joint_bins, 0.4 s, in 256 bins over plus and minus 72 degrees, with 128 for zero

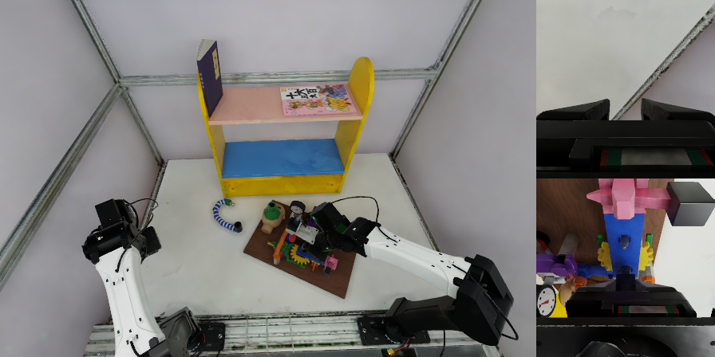R joints 43 79 54 -35 -11 -17, 227 -55 121, 24 47 -85, -88 47 1, 22. L joints 29 61 68 -72 -1 1, 196 416 218, 36 22 -91, -48 88 2, 30. Camera -118 62 877, 65 -1 -76, -3 -100 -2

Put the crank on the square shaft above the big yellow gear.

128 129 126 131 128 128 28 128 128 128 128 128 128 83
